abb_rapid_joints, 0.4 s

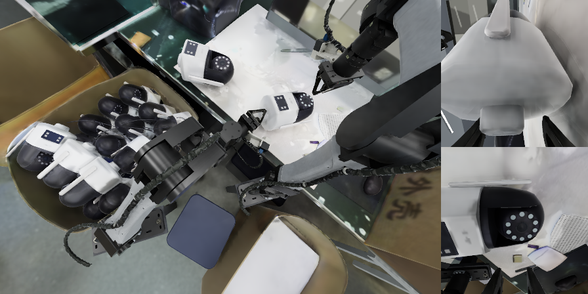R joints -37 101 98 -87 3 -37, 248 -428 185, -3 -5 -100, 1 -100 5, 26. L joints -62 139 61 75 4 91, 258 -278 56, 41 -91 -5, -1 4 -100, 60. Camera 56 -6 558, 23 -18 -96, -26 -96 12
T_ROB_R: MoveAbsJ [-36.8,101.0,98.2,-87.3,3.2,-37.5], vmax, fine, tool0;
T_ROB_R: g_MoveTo 26.5;
T_ROB_L: MoveAbsJ [-61.6,138.6,60.8,75.2,4.1,90.7], vmax, fine, tool0;
T_ROB_L: g_MoveTo 60.3;

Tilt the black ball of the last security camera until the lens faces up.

T_ROB_R: MoveAbsJ [-36.6,84.5,87.0,-83.9,3.4,-37.1], vmax, fine, tool0;
T_ROB_R: g_MoveTo 26.1;
T_ROB_L: MoveAbsJ [-62.7,134.1,55.4,74.5,-0.4,90.6], vmax, fine, tool0;
